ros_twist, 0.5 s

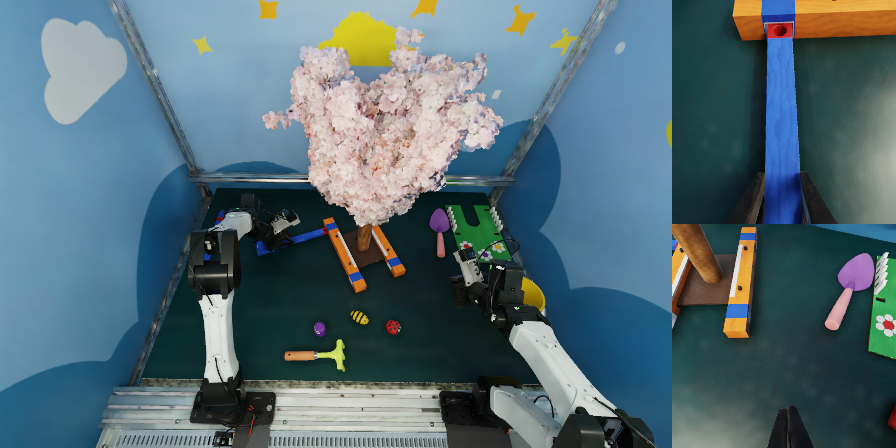R 294 -269 123, 72 25 -64, 33 -94 0, 0. L 505 218 23, 26 -66 -70, -93 -37 0, 22. Camera -126 62 870, 64 0 -77, 1 -100 1

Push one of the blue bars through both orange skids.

right_twist: {linear: {x: 0.000, y: 0.000, z: 0.000}, angular: {x: 0.00, y: 0.00, z: 0.00}}
right_gripper: {position: 0.000}
left_twist: {linear: {x: 0.039, y: -0.097, z: 0.000}, angular: {x: 0.00, y: 0.00, z: 0.02}}
left_gripper: {position: 0.000}
